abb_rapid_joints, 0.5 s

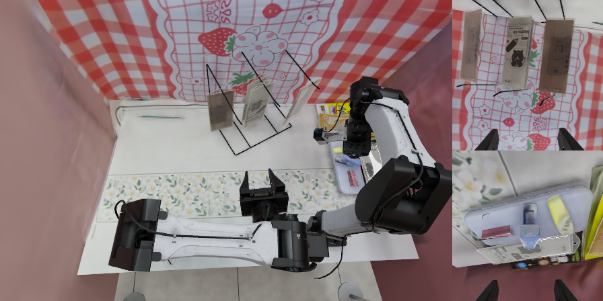R joints -16 90 72 -72 21 -89, 243 -362 143, -11 -35 -93, 95 -30 -1, 51. L joints -95 93 78 -88 -68 69, 134 -37 256, 93 0 -36, -4 99 -11, 54. Camera -30 55 799, 39 -3 -92, -4 -100 1
T_ROB_R: MoveAbsJ [-15.9,90.1,71.7,-72.4,21.4,-88.6], vmax, fine, tool0;
T_ROB_R: g_MoveTo 50.9;
T_ROB_L: MoveAbsJ [-95.3,92.7,77.7,-87.8,-68.2,69.4], vmax, fine, tool0;
T_ROB_L: g_MoveTo 53.6;

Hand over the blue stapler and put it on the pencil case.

T_ROB_R: MoveAbsJ [-15.8,89.8,71.8,-72.4,21.4,-88.5], vmax, fine, tool0;
T_ROB_R: g_MoveTo 51.5;
T_ROB_L: g_MoveTo 54.3;
